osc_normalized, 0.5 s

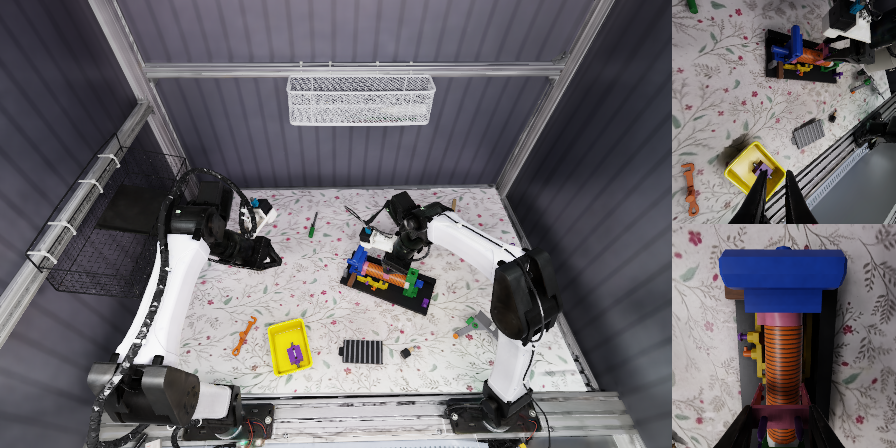R 354 -97 104, 11 24 -97, 91 -42 0, 42. L 269 191 265, 21 -56 -80, -40 -79 46, 15. Camera -123 62 872, 63 -1 -78, -2 -100 0

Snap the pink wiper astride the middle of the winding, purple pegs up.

[0.000, 0.000, 0.000, 0.000, 0.000, 0.000, 1.00, -0.167, -0.253, 0.080, 0.236, -0.319, -0.176, 0.70]
